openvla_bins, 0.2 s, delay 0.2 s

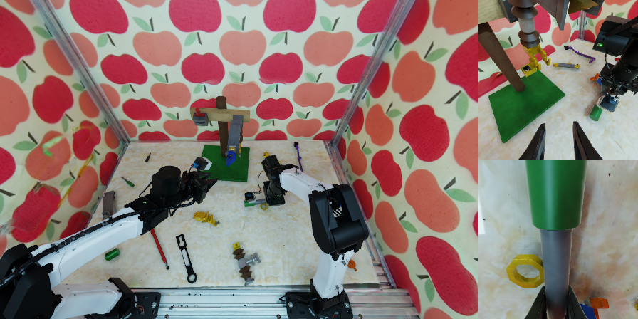R 133 172 851, -4 52 86, -15 -85 51, 20. L -100 66 700, 62 -29 73, 71 59 -38, 29. Camera 798, 0 -65 -76

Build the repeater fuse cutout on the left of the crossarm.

115 122 132 140 107 145 0 128 128 128 128 128 128 76
